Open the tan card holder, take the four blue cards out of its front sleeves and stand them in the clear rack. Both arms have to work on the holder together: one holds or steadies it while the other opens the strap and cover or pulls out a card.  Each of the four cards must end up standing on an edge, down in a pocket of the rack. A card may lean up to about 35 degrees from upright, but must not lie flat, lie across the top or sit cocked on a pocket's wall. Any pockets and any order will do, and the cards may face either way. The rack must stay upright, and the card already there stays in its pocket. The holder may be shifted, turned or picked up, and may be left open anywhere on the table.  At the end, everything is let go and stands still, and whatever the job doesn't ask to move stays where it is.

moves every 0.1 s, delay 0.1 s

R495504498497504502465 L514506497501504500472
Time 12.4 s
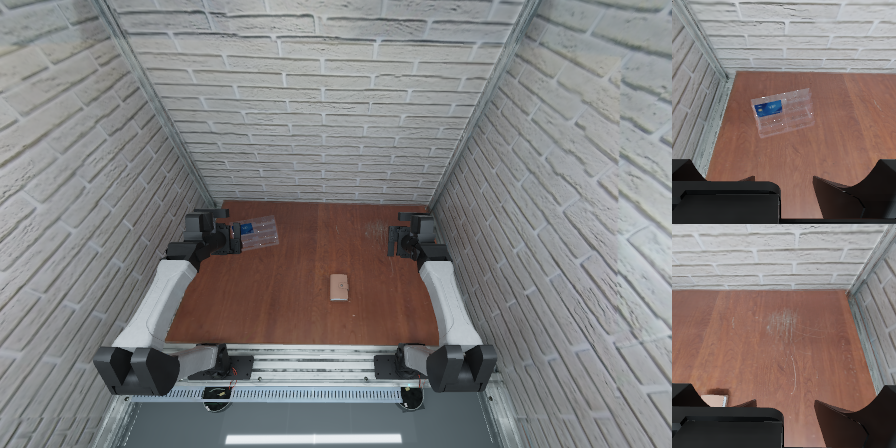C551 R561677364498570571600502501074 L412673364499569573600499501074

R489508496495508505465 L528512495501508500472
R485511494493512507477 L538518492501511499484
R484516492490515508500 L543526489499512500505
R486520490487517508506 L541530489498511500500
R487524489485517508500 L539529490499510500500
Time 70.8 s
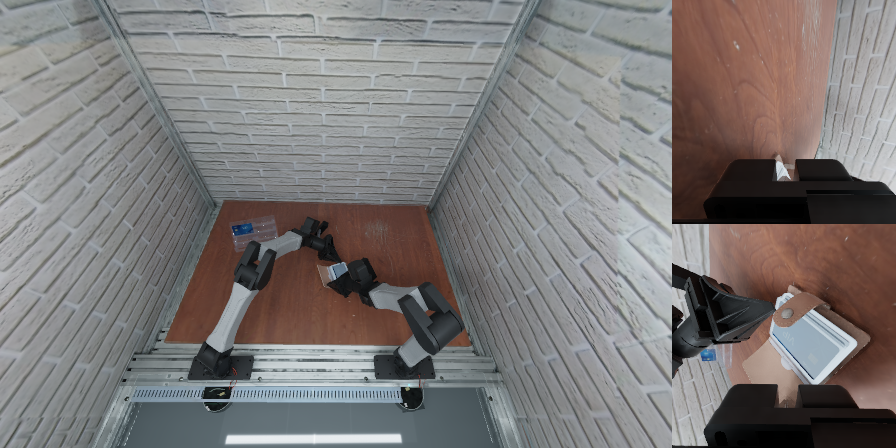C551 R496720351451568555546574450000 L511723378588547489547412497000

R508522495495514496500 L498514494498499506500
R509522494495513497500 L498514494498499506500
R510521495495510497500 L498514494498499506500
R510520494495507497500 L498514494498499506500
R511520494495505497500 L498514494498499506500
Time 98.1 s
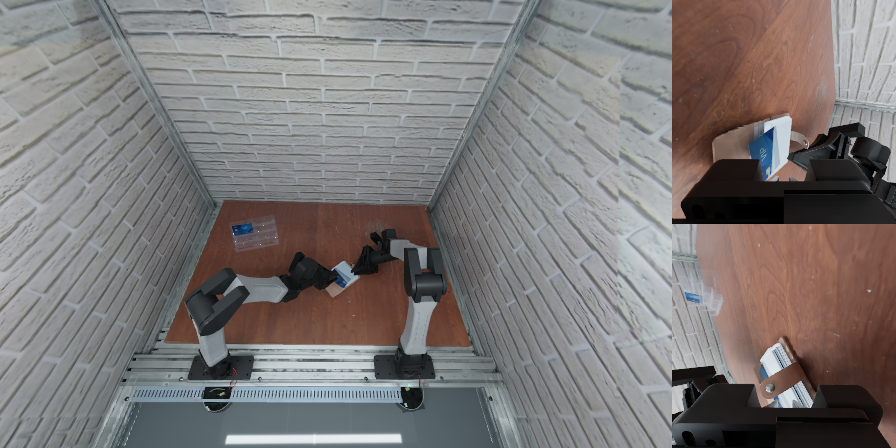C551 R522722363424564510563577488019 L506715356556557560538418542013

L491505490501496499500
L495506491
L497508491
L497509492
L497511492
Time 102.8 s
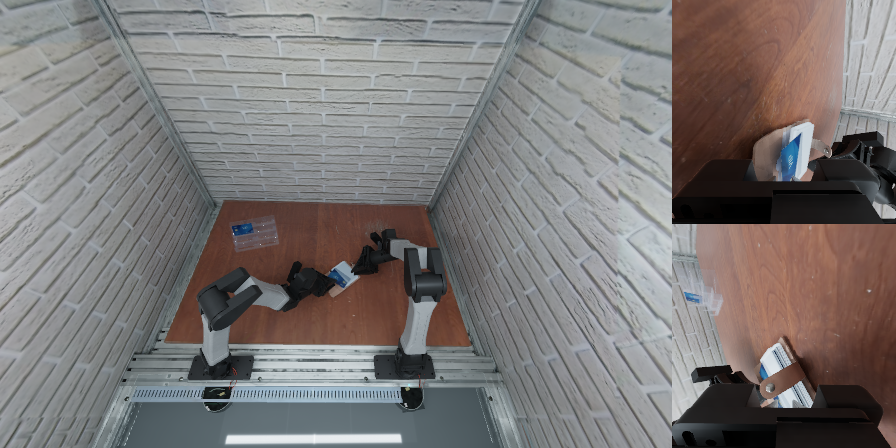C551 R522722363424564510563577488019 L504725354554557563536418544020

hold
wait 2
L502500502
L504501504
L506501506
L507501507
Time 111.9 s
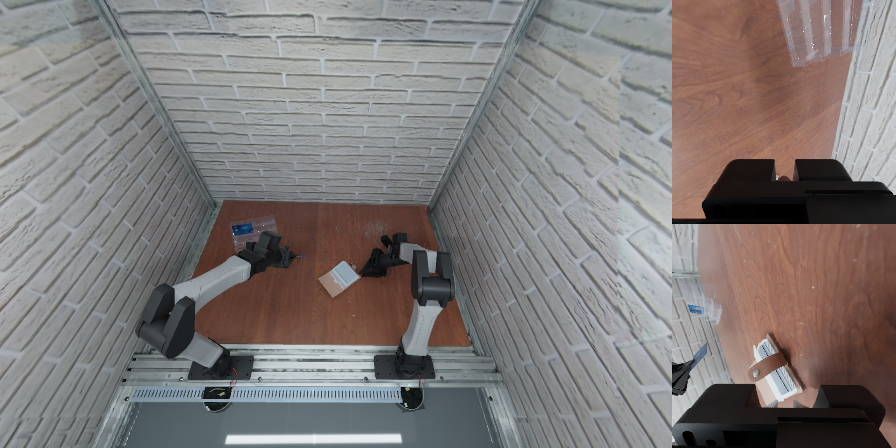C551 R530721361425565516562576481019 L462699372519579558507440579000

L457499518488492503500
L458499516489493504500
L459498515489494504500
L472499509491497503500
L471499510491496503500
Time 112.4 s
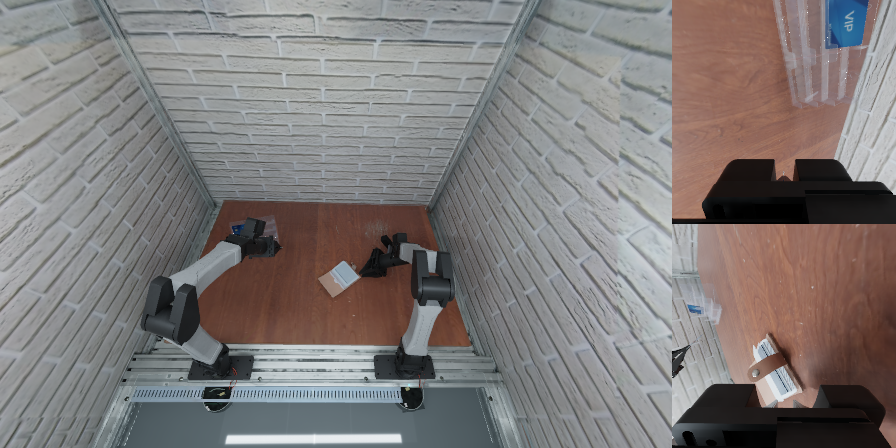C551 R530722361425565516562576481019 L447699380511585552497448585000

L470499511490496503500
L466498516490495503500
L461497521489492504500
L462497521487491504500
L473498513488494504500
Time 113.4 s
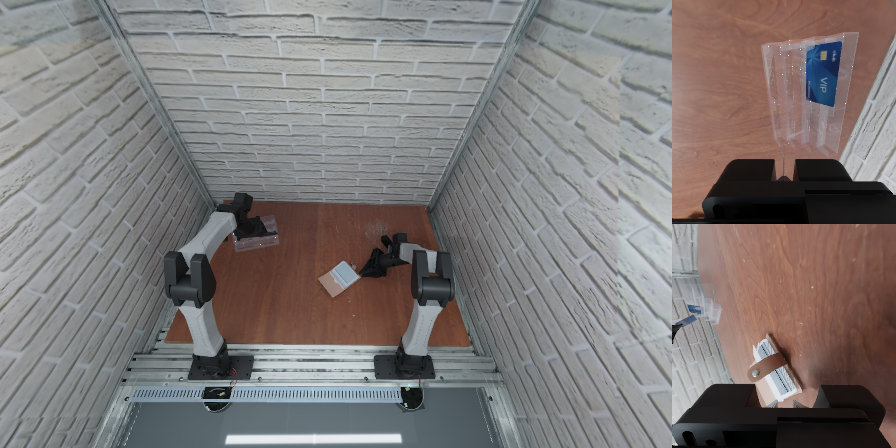C551 R530722361425565516562576481019 L431699398502594535482466592000

L484515505493494505500
L486511506495494505500
L487507506497495505500
L488506507497495505500
L488506507498496504500
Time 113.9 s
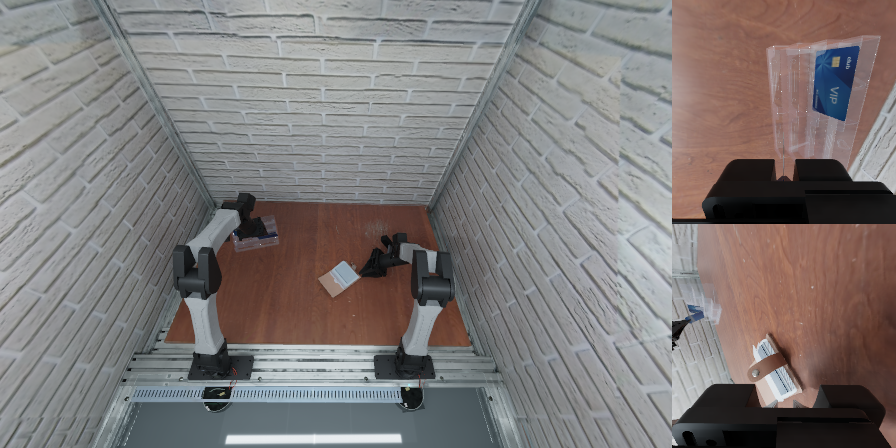C551 R530722361425565516562576481019 L430705400500596529478472593000

L489506507498496504500
L489507506497496504500
L489505507498497504500
L489502505499497505500
L489500502499497505500
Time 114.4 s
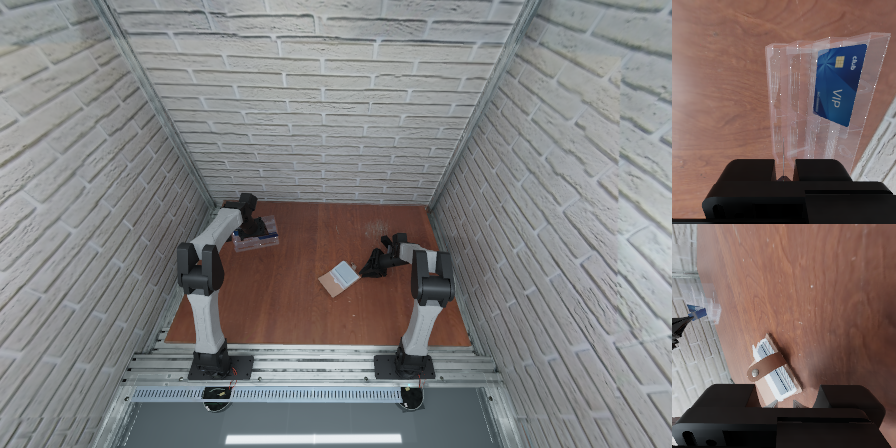C551 R530722361425565515562576481019 L430707402499596527477473593000

L489499502499498504500
L489499502499498504500
L490499502499498504500
L490499501499498504500
L492500500499499503500
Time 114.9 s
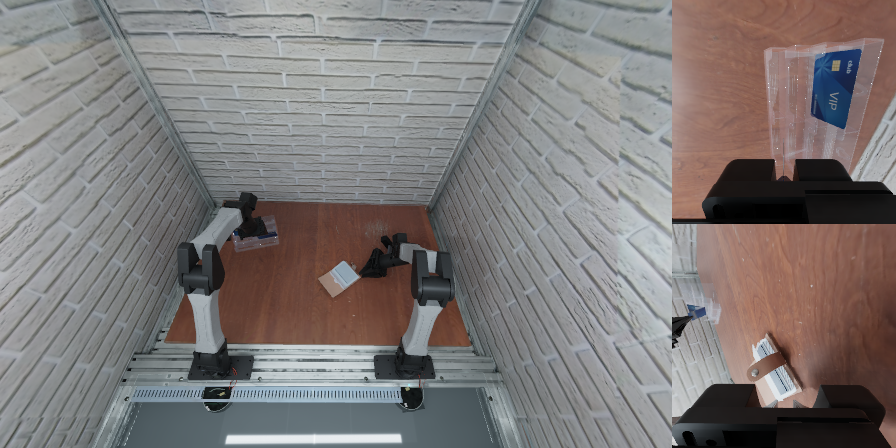C551 R530722361425565515562576481019 L428707402496596527476473593000

L495502499
L498502499
hold
hold
L502499501
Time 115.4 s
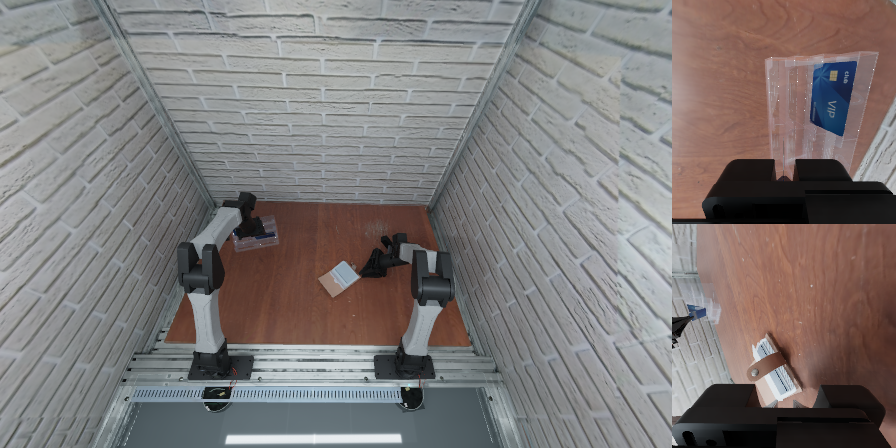C551 R530722361425565515562576481019 L426707402494596526475473593000

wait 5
R495499501500498499500 L504503500
R491498501501497499500 L507506500499501499500
R487498502501495500500 L506511501498501500500
R484497503502494500500 L504516501497501500500
R484497505503494500500 L503517501496501500500
R484494509504495500500 L502516501497500500500
R489492512505496500500 L502513502498500500500
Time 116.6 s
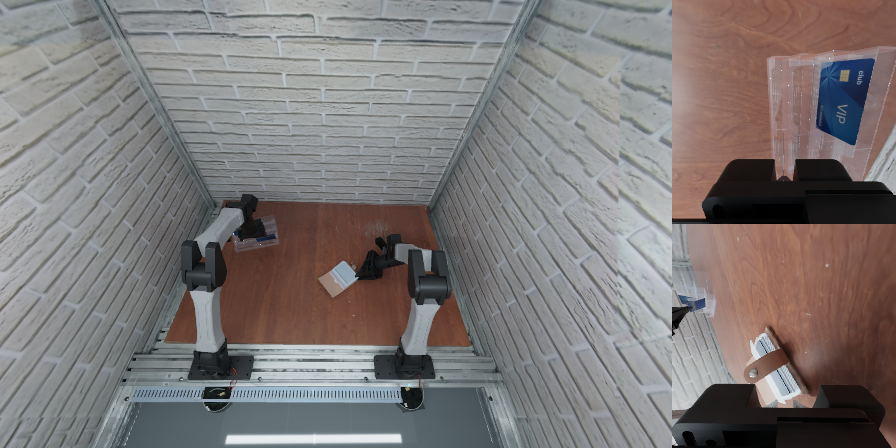C551 R525723358425565509563575483019 L427713402494597522476477594000

R494492512505498500500 L502511501498500500500
R494486511507498500500 L501510501
R493479510509497501500 L501509501498500500500
R488471507512496501500 L501505501
R484462505515495501500 L501503501
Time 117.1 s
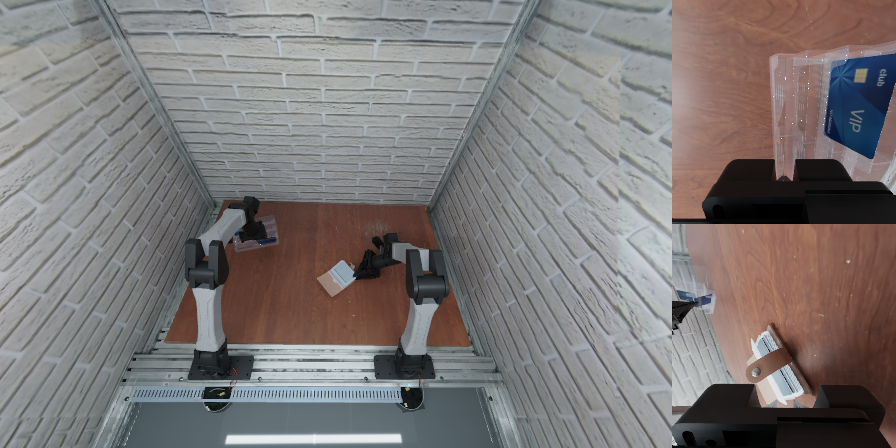C551 R523723358425565508564575485019 L427717403494598519476480595000

R479457501516493501500
R476458496515492502500
R474469489511491502500 L502500499
R474479484508490502500 L502500499
R481485487506493501500
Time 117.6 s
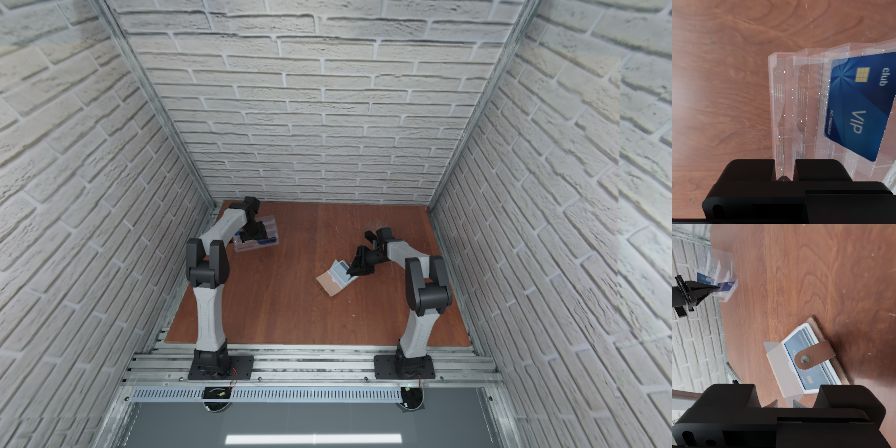C551 R515713355423564508564577501019 L427717403494598519476480595000

R483488489504493501500
R485490492504494501500
R485491493504494501500
R487491494504495501500
R489493496503496501500
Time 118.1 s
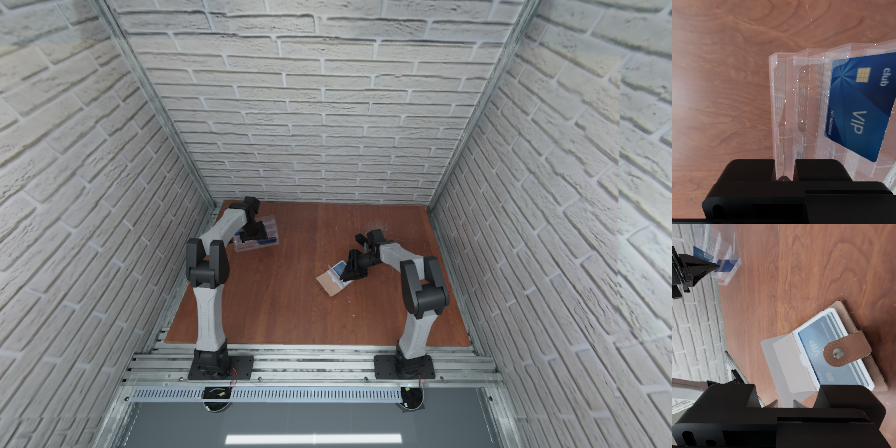C551 R509714350423564501564577505019 L427717403494598519476480595000

R491495497502497501500
R492497497502497501500
R492499497501497501500
R491501497501497501500
R491502497500496501500
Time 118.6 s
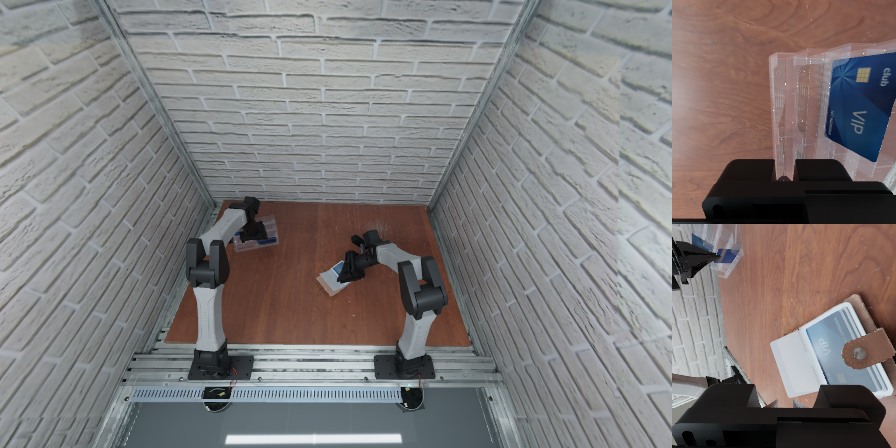C551 R507714349423564499564577507019 L427717403494598519476480595000

R493501498
R495500500
R496496502
R496495502502499501500
R496495502503499501500
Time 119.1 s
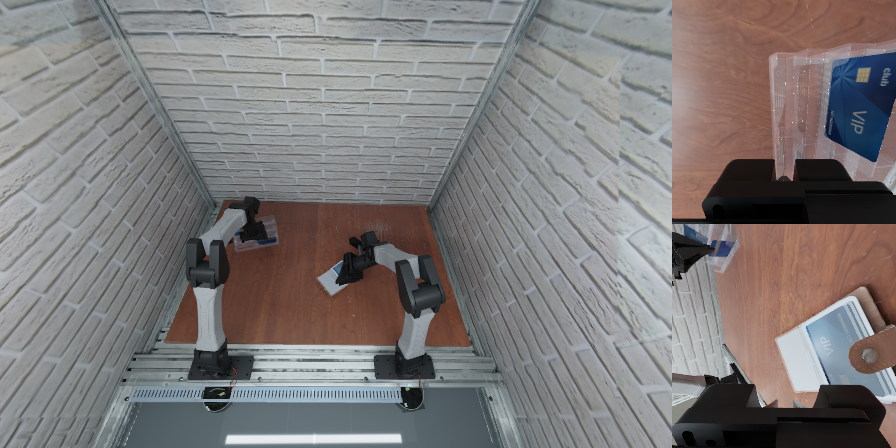C551 R506715348424564496564576506019 L427717403494598519476480595000

R496495503503499501500
R497495503502499501500
R498495503
R498495504
R499495504
R499496504
R499496503
R499497502
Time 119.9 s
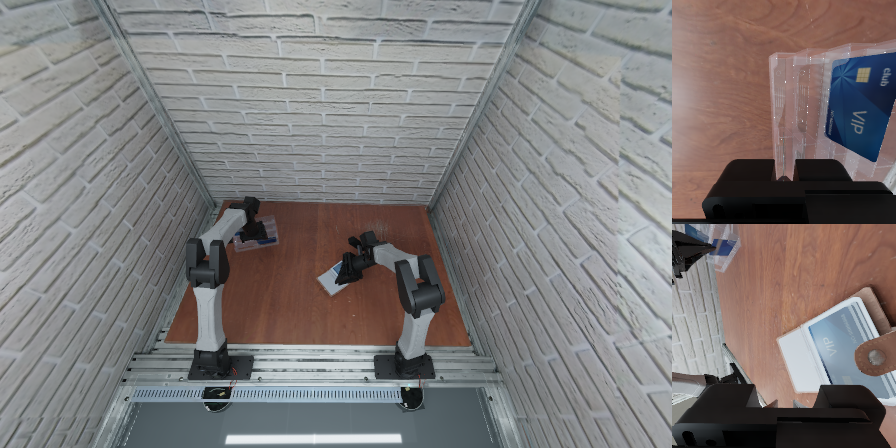C551 R505715348423564496564577507019 L427717403494598519476480595000

R499498501
R499498501
R499498501
R499498501
hold
hold
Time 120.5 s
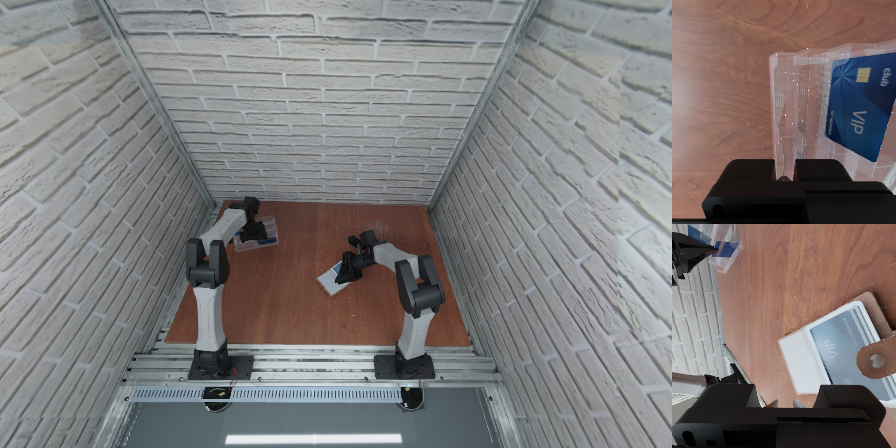C551 R505714348423564497564577508019 L427717403494598519475480595000

hold
R505495507502502501500 L500500500500500499514
R509491514504504502500 L500500500500500499514
R518493521503507501500 L500500500500500499507
R525496526503510501500
R530500527501511500500 L501493499502500499500
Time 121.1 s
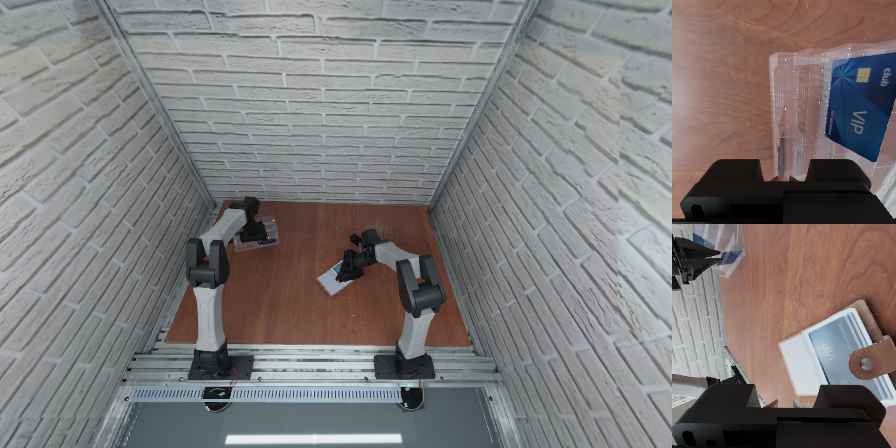C551 R508713353423563502563577507019 L427717403494598519475480595013

R531506524499511500500 L501485497503501500500
R524511519498509500500 L501478495504501500500
R519517514496507500500 L502471494506501499500
R513522509494504500500 L514467487509506498500
R509522508494503500500 L526466481512512497500
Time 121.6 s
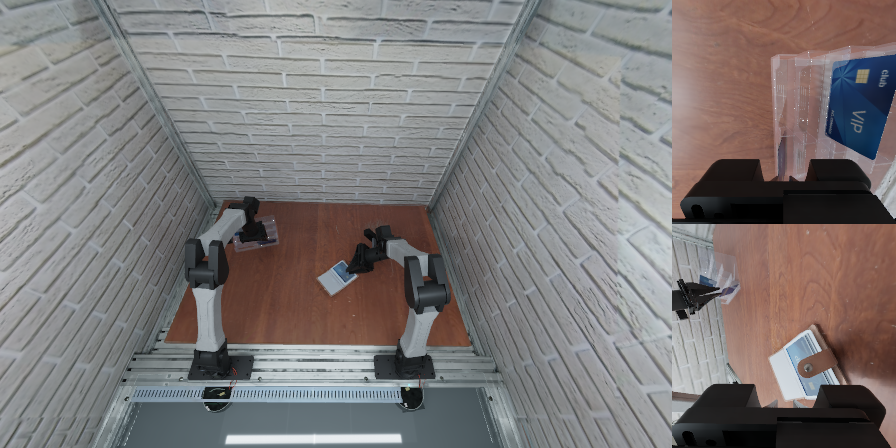C551 R517715360424564510564577498019 L427715400494598519476480595013

R507518507495502500500 L530470483513513497500
R506512504497502500500 L536471487516517495500
R505509503 L538473490518518494500
R505507502 L531476492517516495500
R505507501 L534475491518517495500
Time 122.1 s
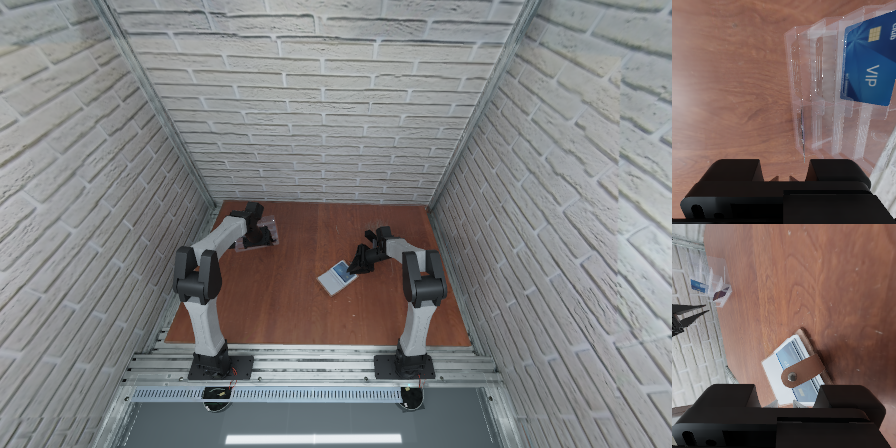C551 R517717361424564509564577496019 L438710390501596528490472596013

R505507501 L538474491519519494500
R505507502 L533476491517517495500
R504507501 L536477489518518494500
R502506500 L537478488519518494500
R500503500 L532480489517516495500
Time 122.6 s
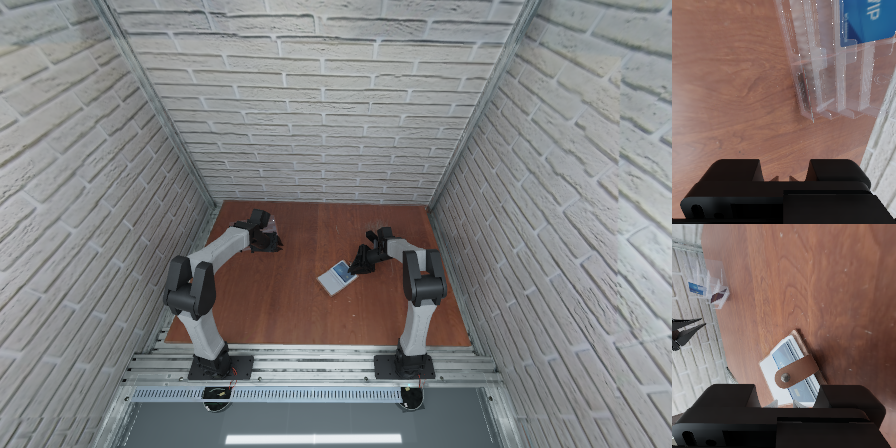C551 R519719362424564508564576493019 L450707383512591539506460591013

L535480488517517495500
L537480488519518494500
L531482488517516494500
L533483484517517494500
L535483484518518494500
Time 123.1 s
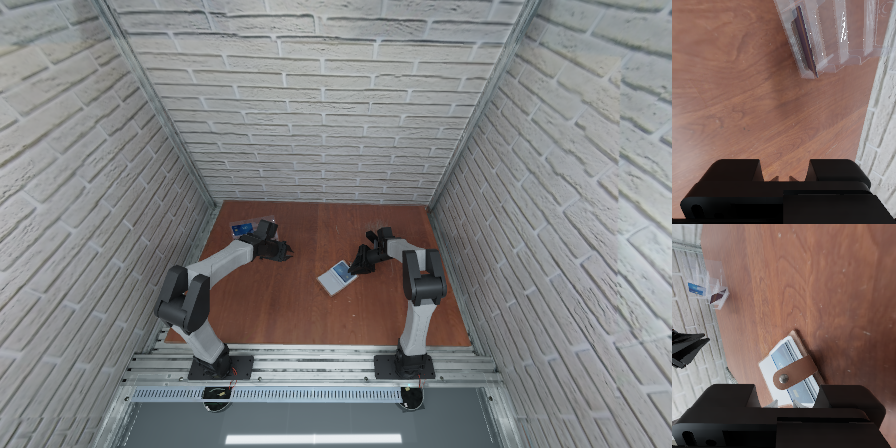C551 R518719362424564509564577494019 L462706375524586546520449584013

L532484484517517494500
L535485481517517494500
L535485480518517493500
L532486480517516493500
L534487479517517493500
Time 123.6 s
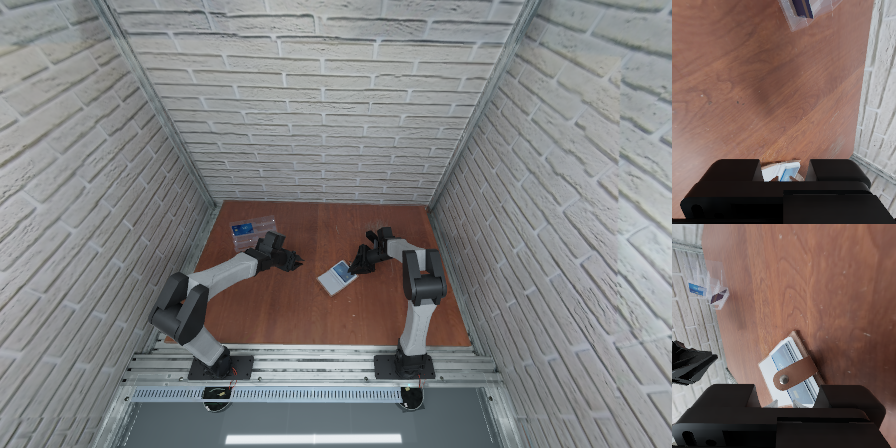C551 R518719362424564509564577494019 L474707365537579549533439572013

L536487479518518493500
L532487482518516493500
L535488482518518492500
L537488484519519491500
L531487489518516492500
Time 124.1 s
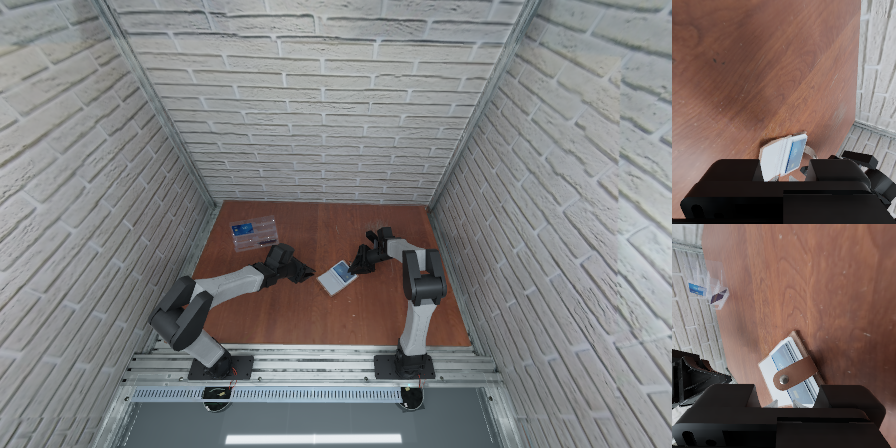C551 R518719362424564509564577494019 L486709357551570550543429556013

L536493492517516493500
L538501496515516494500
L540509507512512496500
L540509517509508497500
L539500527509505496500
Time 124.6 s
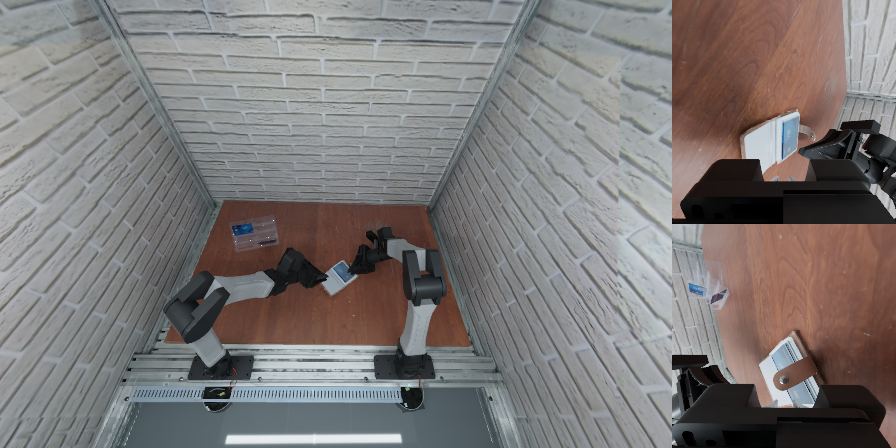C551 R518719362424564509564577494019 L498715354560565547548424543013

L531487526510503494500
L525488523509502494500
L520494519507502496500
L520501518506502497500
L518502515505502498500
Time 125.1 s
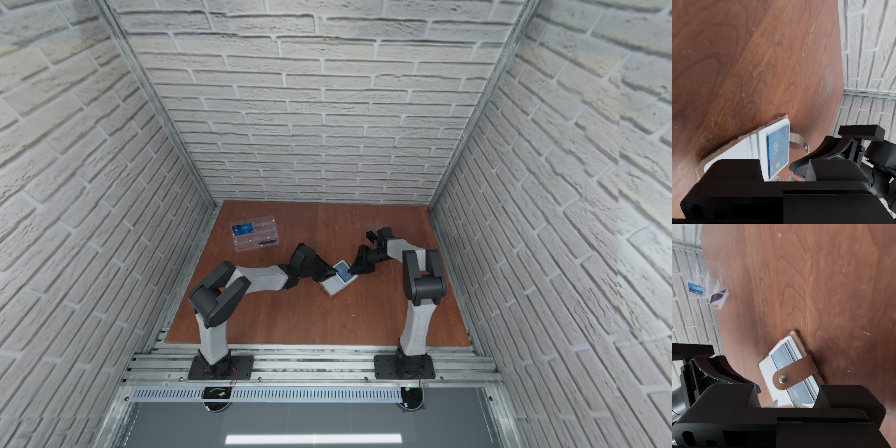C551 R518719362424564509564577494019 L507716362563561548546421539013

L515498512505502498500
L513496510506502497500
L512496509506501497500
L511498508506501498500
L510500508505501498500
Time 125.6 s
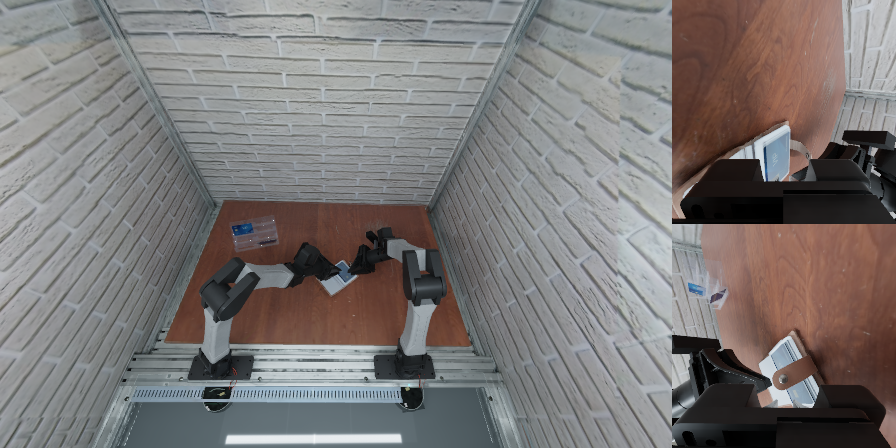C551 R518719362424564509564577494019 L510720364563561548547421539013

L511499509505501498500
L509497509506501497500
L508494508506501497500
L507492507506501497500
L506491506505501498500
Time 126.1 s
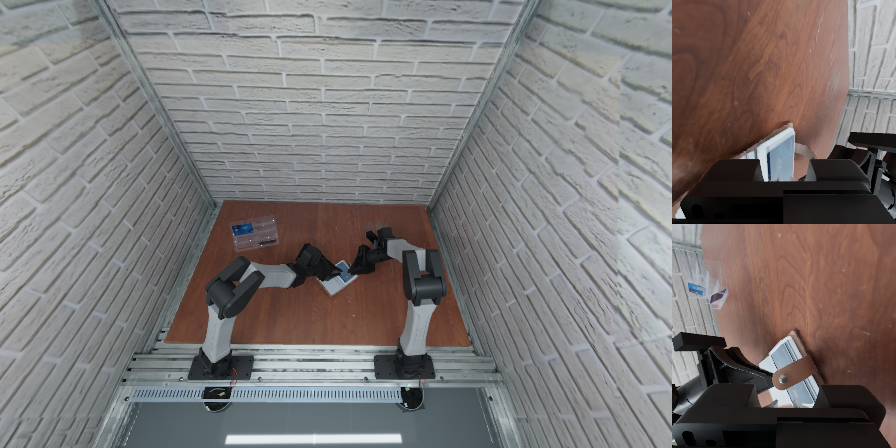C551 R518719362424564509564577494019 L511722365563561548547421539013

L506492506505501498500
L506492506505501498500
L505493505505501498500
L504496503504500499500
L502498502
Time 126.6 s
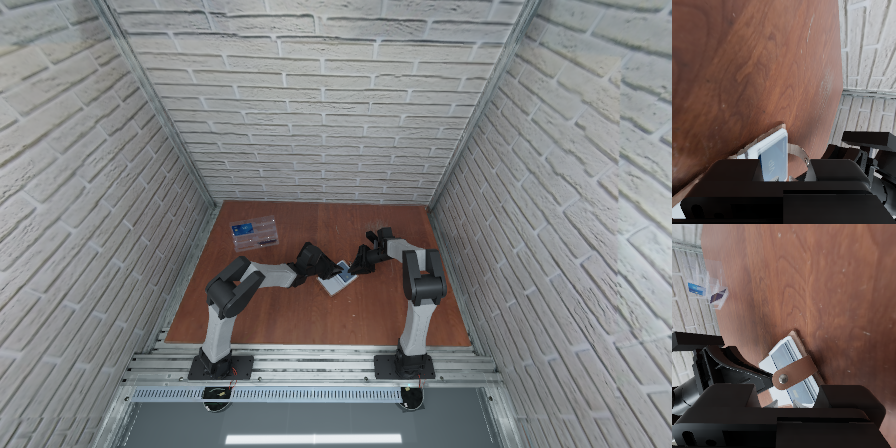C551 R518719362424564509564577494019 L512720367565557550545418535013

hold
hold
L499501501
hold
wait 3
R502502502
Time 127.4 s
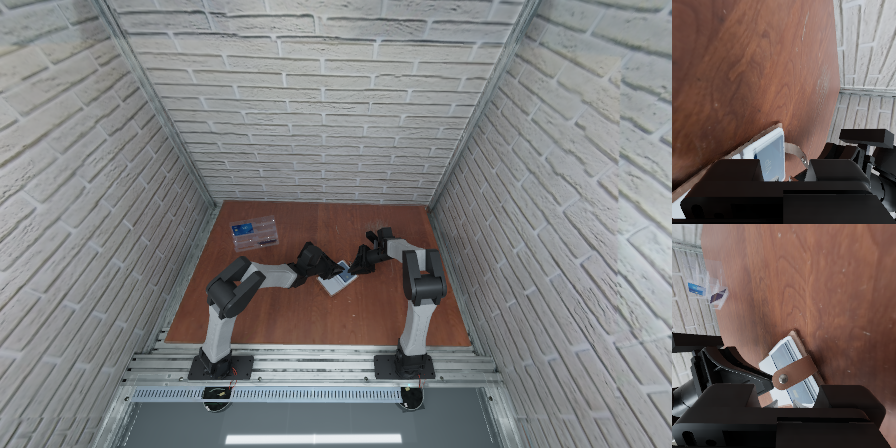C551 R518719362424564509564577494019 L513719366565557550545418534013

R504505503498501500500
R505507504 L500504498499500500500
R507507506498502500500 L500507497498501501500
R506502507 L500507497
R506500509500502500500 L500507496
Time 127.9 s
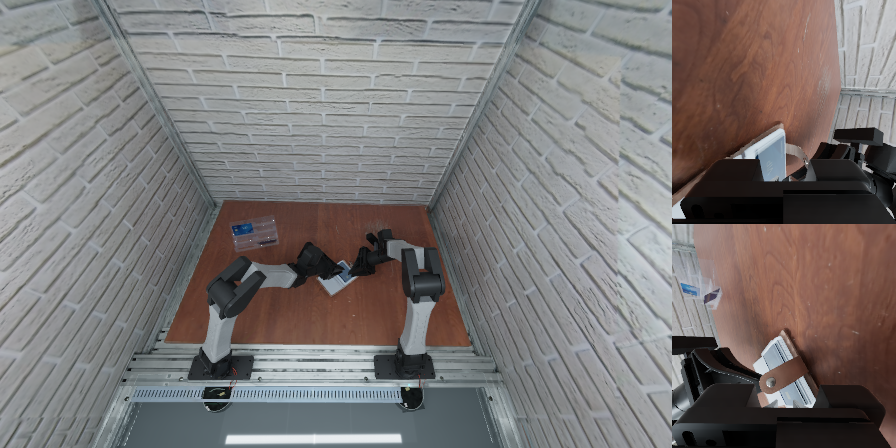C551 R519722361423564507563577490019 L512721367565558550546418535013

R507502510 L501507495498501501500
R507503510500503498500 L501507495
R507503510501502497500 L501508494
R507503510501502496500 L500509494498501501500
R507503510501502496500 L500508495
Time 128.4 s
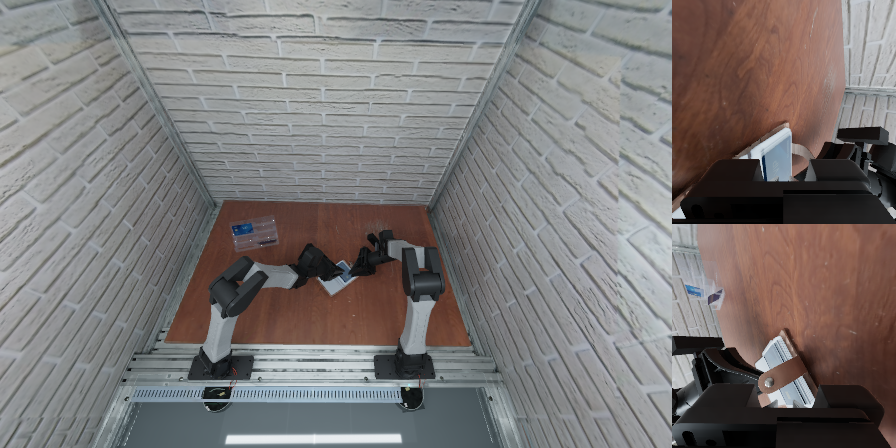C551 R519722361422562507561578489019 L513723365564559549547419535013

R507503510501502496500 L499506496
R507503510502502496500 L499506496
R506503510502502496500 L499506495
R506502509503502496500 L499506495
R505502508503501497500 L499506495
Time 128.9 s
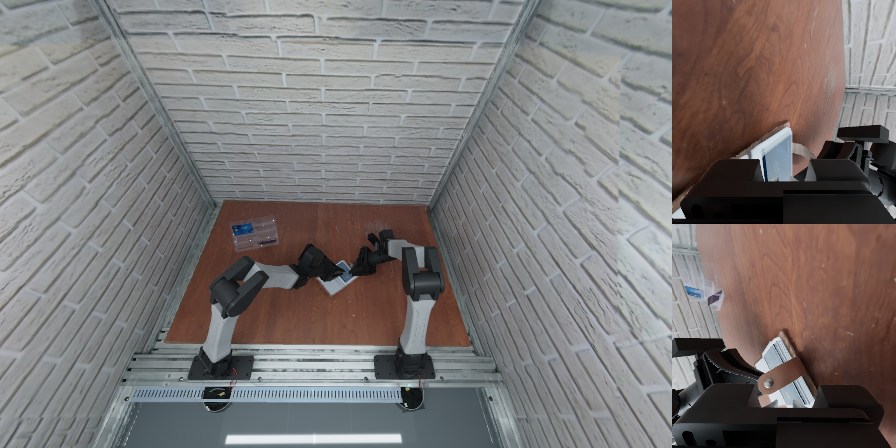C551 R520722362422563507562578488019 L513723365565559549547419535013

R503502506502501498500 L498506496
R502502504 L498506496
R501502503 L497506496
R501502502 L497506496
R501502502 L497506496
R501502502 L497506496
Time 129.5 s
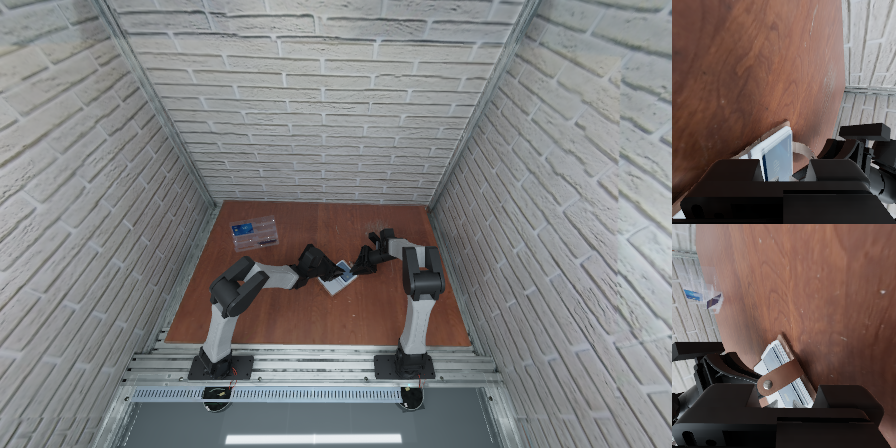C551 R521722363423563508563577488019 L513723365565558549547419535013

R501502502 L497506496498501502500
R500502502 L498506496497501502500
R500502502 L498506496497501502500
R500501502 L497506497497500502500
R500501502 L497506497498500502500
R500501502 L497505497498500502500
R500501502 L497506497498500502500
R501501502 L495505495497500502500
R500501502 L493506494497500502500
R500501502 L490506492497500503500
R500501502 L488505490497500503500
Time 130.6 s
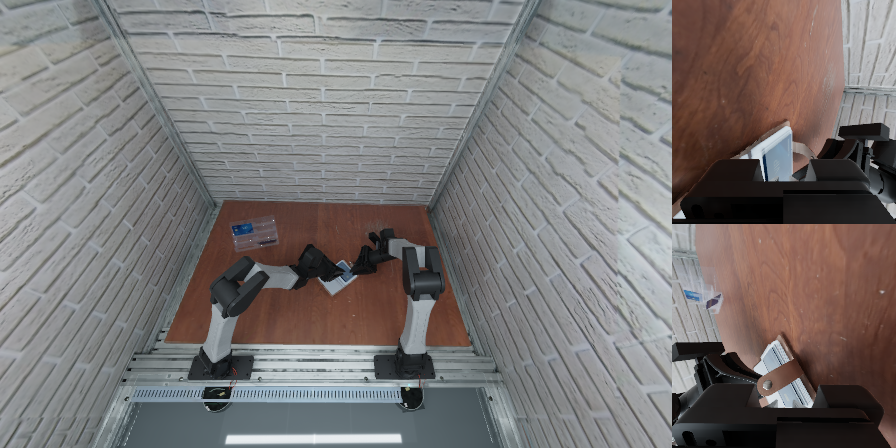C551 R521722363423564508563577488019 L513723365565558549546418535013

L486506488497500504500
L484506487496500504500
L484506488496500505500
L483505488497500505500
L483504489497500505500
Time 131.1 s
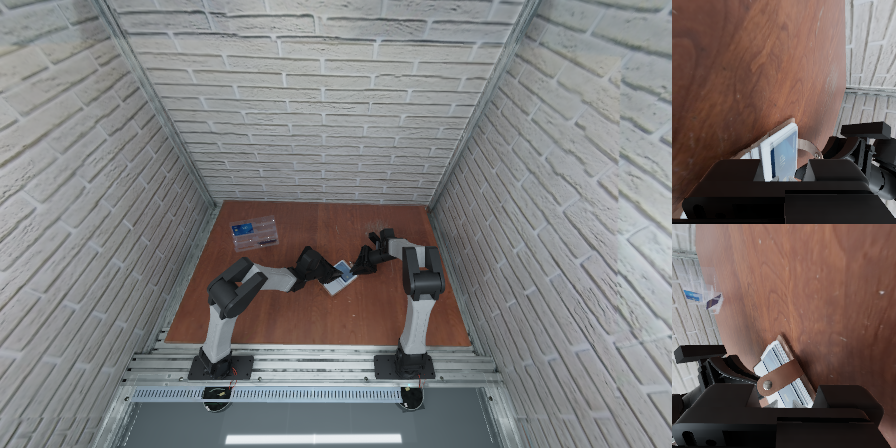C551 R521722363423564508563577488019 L511723363565558549546419536012

L483504489497500505500
L483504490497500505500
L483504490497500505500
L482505490497500505500
L482505490497500505500
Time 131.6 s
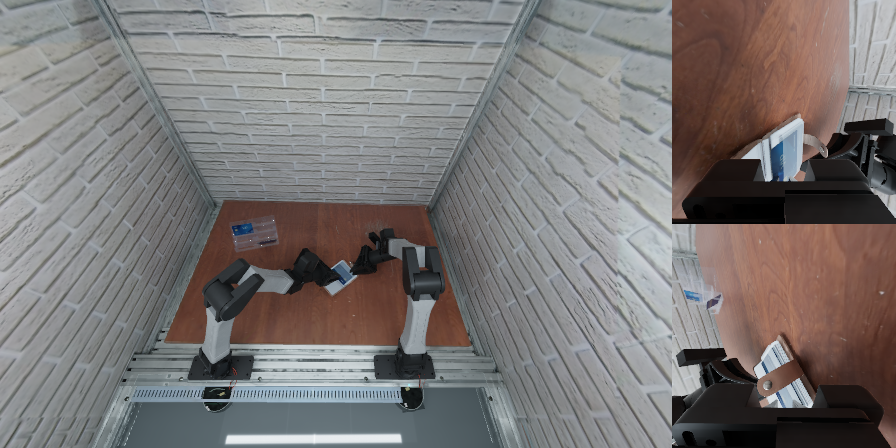C551 R521722363423564508563577488019 L508724360564560548547420537012

L481505489497499505500
L481504489497500504500
L480504489497499504500
L481504490497499504500
L483499492498499503500
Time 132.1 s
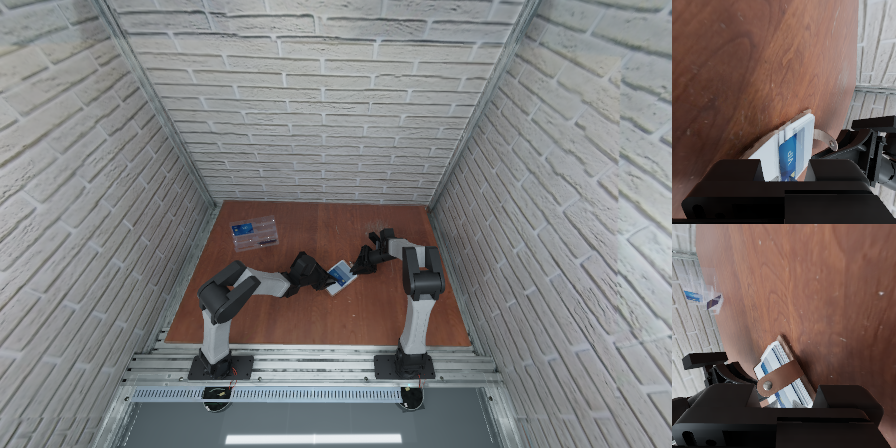C551 R521722364423564508563577488019 L505726356562563546549422540012

L483496493
L485496495
L485496496
L485496496
L485496496
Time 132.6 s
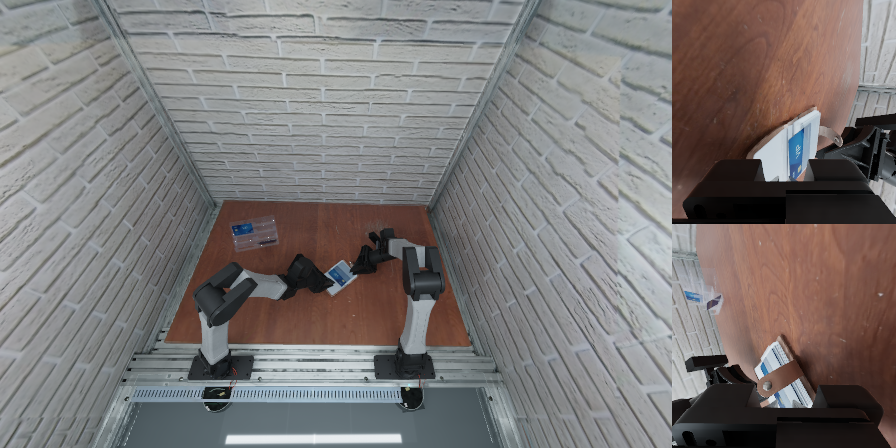C551 R521722364423564508563577488019 L502725353562564546549423540012

L484497496
L484497496499499502500
L484497497
L486497498
L488497499
